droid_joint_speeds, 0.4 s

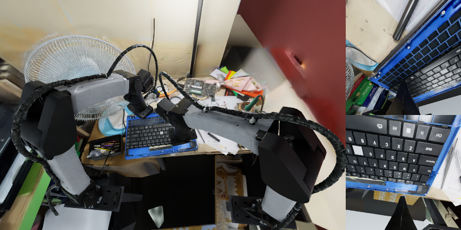R joints 52 114 84 -59 0 34, 229 -17 50, 1 0 -100, 30 -95 0, 0. L joints -23 113 82 -58 0 12, 341 167 50, 2 -1 -100, -56 -83 0, 0. Camera 17 -15 623, 51 7 -86, 7 -100 -4

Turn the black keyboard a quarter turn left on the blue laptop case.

[0.00, 0.01, 0.01, -0.01, 0.00, 0.00, 1.00, 0.00, 0.01, 0.00, 0.00, 0.01, 0.01, 1.00]
